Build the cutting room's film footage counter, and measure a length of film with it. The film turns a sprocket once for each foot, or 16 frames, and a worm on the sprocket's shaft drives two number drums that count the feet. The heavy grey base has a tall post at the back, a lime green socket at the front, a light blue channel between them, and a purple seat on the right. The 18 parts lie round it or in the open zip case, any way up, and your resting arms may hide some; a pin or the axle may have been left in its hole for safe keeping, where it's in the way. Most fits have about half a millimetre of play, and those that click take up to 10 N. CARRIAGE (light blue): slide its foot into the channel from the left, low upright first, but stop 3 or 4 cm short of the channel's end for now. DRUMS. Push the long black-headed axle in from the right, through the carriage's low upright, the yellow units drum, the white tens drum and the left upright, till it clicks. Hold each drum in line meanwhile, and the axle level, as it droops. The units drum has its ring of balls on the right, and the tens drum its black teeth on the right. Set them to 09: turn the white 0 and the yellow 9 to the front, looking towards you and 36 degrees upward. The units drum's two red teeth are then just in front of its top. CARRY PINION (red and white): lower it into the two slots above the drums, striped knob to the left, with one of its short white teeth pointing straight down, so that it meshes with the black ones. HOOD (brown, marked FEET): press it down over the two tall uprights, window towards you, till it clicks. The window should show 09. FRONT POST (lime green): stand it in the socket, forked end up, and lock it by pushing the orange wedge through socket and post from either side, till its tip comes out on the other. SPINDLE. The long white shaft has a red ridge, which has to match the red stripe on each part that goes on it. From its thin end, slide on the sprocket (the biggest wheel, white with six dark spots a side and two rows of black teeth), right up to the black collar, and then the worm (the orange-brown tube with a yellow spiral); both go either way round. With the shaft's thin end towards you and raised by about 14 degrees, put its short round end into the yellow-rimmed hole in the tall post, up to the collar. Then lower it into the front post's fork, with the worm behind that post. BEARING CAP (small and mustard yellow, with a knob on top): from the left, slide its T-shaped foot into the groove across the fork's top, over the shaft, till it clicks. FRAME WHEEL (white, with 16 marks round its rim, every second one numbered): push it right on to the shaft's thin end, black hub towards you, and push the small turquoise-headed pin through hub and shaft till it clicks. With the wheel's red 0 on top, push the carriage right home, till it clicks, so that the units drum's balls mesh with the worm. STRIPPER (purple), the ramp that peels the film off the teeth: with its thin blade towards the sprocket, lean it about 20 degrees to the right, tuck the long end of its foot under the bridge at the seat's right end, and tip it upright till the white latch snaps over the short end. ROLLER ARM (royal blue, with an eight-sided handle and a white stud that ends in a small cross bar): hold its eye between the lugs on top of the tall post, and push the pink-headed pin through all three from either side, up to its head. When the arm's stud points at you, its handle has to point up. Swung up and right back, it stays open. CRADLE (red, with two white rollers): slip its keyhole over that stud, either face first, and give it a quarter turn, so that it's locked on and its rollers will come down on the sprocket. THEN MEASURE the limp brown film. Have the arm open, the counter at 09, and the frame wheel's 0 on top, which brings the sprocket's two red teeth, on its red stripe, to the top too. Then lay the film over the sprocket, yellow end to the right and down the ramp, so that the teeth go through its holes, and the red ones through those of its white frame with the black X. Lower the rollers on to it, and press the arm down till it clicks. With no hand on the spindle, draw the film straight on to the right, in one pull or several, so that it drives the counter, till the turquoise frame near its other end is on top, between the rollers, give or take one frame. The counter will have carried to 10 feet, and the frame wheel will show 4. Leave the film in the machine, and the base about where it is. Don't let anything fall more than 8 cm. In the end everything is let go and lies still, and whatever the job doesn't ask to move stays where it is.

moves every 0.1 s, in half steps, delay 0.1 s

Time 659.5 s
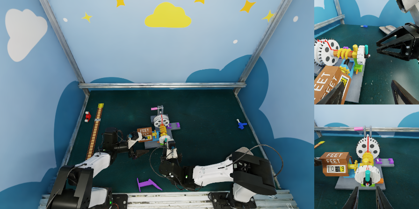C552 R520698341484526595599501517029 L495697341591530528529502404076

hold
hold
hold
hold
L493506485494502501460
L486512471492502501460
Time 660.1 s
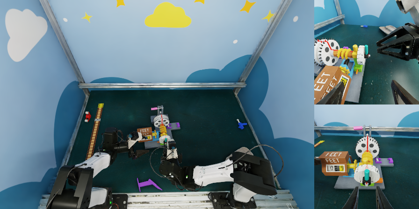C552 R520698341484526595599501517029 L495697341591530528529502404058

L480516459490500503460
L476514451490502503469
L472512453490502503478
L468512458490502503495
L464518460490500503500
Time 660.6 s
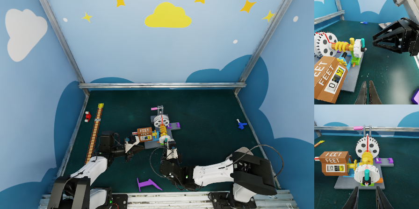C552 R520698341484526595599501517029 L489699336589534530531500405003

L465520463489500505500
L462522471489500505500
L459522478489500505500
L450520501488494506500
L442522520487492508500
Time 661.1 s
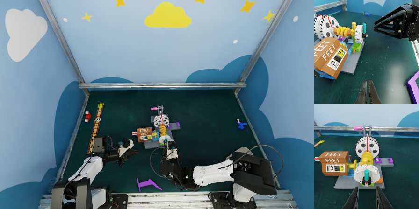C552 R520698341484526595599501517029 L480705334585541532537495407003

L455516519491494506500
L458522529488492506500
L459526537485490507500
L449534555483486507500
L461522541488488506500
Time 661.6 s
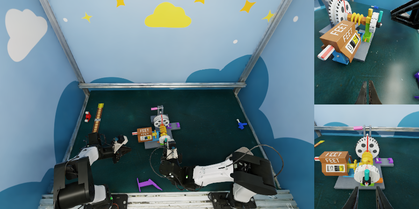C552 R520698341484526595599501517029 L471710341581547534544488411003

L473522545489490505500
L485522553489492505500
L491524565489492505500
L498520565489492505500
L510512556492492504500
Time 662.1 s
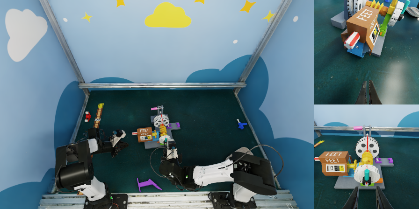C552 R520698341484526595599501517029 L467716350578552535549484414003

L512510552492492504500
L514506549493494503500
L515506548494494501500
L517504542
L517506534
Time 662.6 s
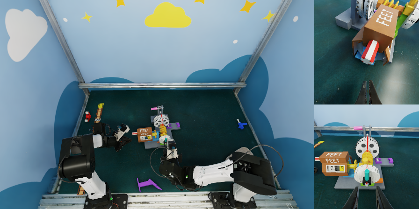C552 R520698341484526595599501517029 L471718358576555535551482416003

L516506529
L516506526
L517506522
L518506520
L513506516
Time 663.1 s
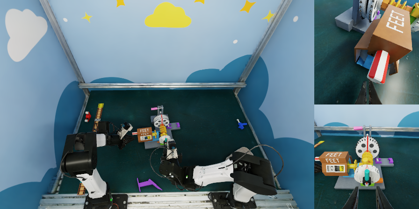C552 R520698341484526595599501517029 L474720361576555535552482416003

L512508511
L513510506497500500500
L516512502
L513512499
L507510500
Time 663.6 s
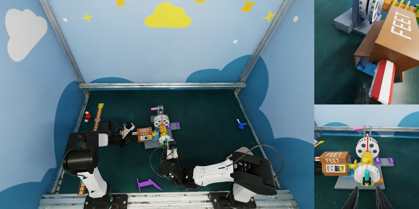C552 R520698341484526595599501517029 L477721362576555535552483416003

L503508500
L502508497
L502508497
L502508497
L502506497
L502504497
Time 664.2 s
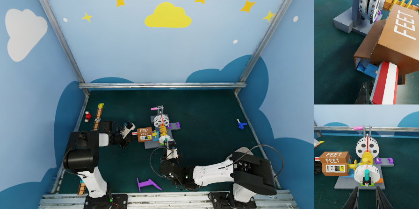C552 R520698341484526595599501517029 L477722362576555535552482417003

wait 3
L506502502
L511500505
L515500506
L516498509
L515496510
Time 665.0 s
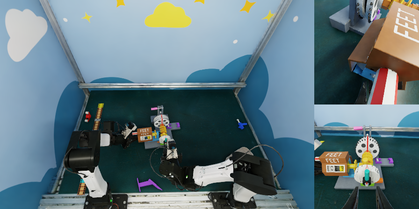C552 R520698341484526595599501517029 L479722362576556534551481416003

L515496510
L519496508
L524496507
L525496506
L527496507
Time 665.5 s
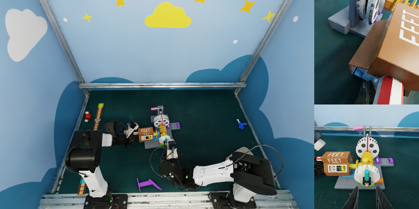C552 R520698341484526595599501517029 L482723363575557535553481417003

L527494507
L528494505
L528492505
L530492506
L524494504
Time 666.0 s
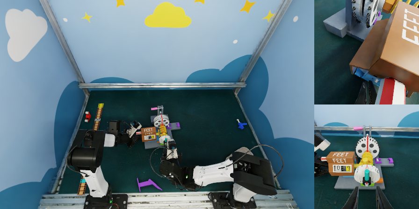C552 R520698341484526595599501517029 L486723364574557535553481418003

L522494503
L522494501
L524492500503504495500
L523492499503506495500
L523490499503506495500
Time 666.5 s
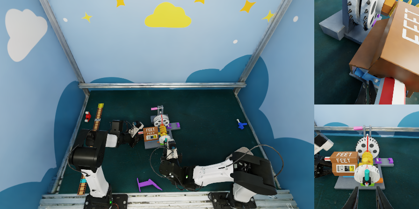C552 R520698341484526595599501517029 L488723364574557535553481418003

L520490499503506495500
L521488498503506495500
L518490498505506496500
L517490500505506496500
L516490499505506496500
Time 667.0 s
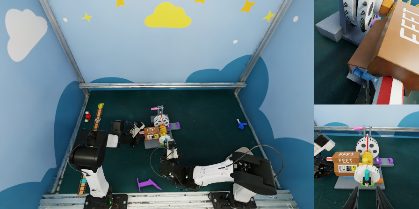C552 R520698341484526595599501517029 L490723364575557535553481417003

L513490499503506495500
L513490499503506495500
L513490499503506495500
L513490499503506495500
L510490500503506495500
L507490500503504495500
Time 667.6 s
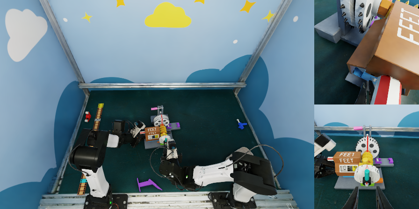C552 R520698341484526595599501517029 L491723364575556534552481417003

L504492501
L504492501
L503492500
L503492500
L503492500
L503494500
L503494500
L503494500
L503494500
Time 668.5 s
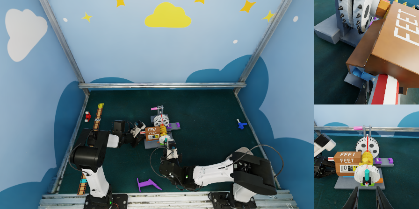C552 R520698341484526595599501517029 L491722364576556534551481416003

L503494500
L502496501
L502496501
L502496501
L502496501
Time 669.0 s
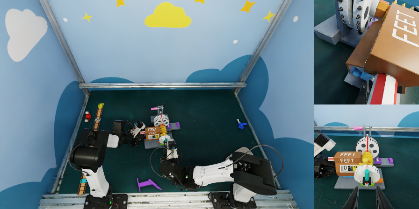C552 R520698341484526595599501517029 L491722364576555534551481416003

L502496501
L502496501
L502496501
L502496501
hold
L502496501
R499496487 L502502494497502500500
R497490476501496498500 L502506487497504500500
R495486462501484498500 L486500485
R498482454501474496500 L470494484
R521488463499462492500 L459492478
R534490473498454489500 L448494480494496508500
R552490485499452492500 L437506485491488513500
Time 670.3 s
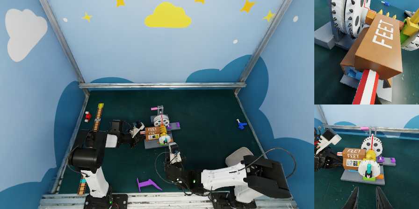C552 R524696334468528591594499533029 L490717362582548530544481412003

R556488498500452493500 L430518488485482518500
R553486505501456496500 L427528485475474522524
R543486506501458496500 L425532484470468525524
R529490501501462496500 L431532473464462531513
R522502496499464492500 L436536462459454534500
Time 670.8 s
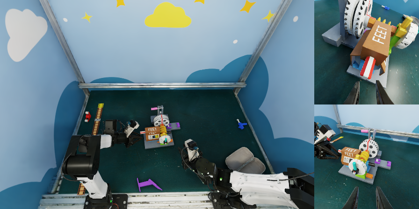C552 R539690337451525583586502550029 L484713360580550533548478415026

R516510494497466490500 L440544446452450537500
R515514493495468489500 L442552432448446539500
R511514491497470490500 L446558428448446539500
R510514490497470490500 L450558425447446541500
R509514491497470490500 L449560427448446539500
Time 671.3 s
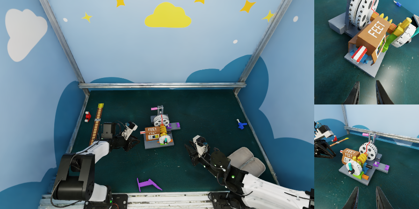C552 R546687339441524577580500561029 L482710351569562538565471429026

R510512492496470492500 L447560429450444540500
R510510490497470493500 L444562426451444541500
R508506489496468495500 L443560428453444543500
R508504489498466496500 L439558430456444542500
R510502490498466496500 L439558430456444542500
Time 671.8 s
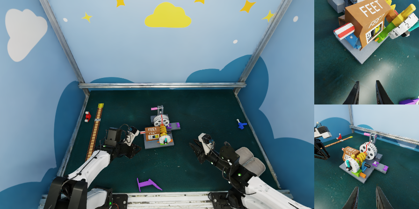C552 R552687341434525571573499568029 L484710340557574536578466447026

R508496489500464497500 L437558429457442543500
R506490487501462498500 L435556430459442544500
R509482491504462498500 L432554430459442547500
R512478494504462498500 L428550432459440547500
R517480497504462498500 L431546432461440548500
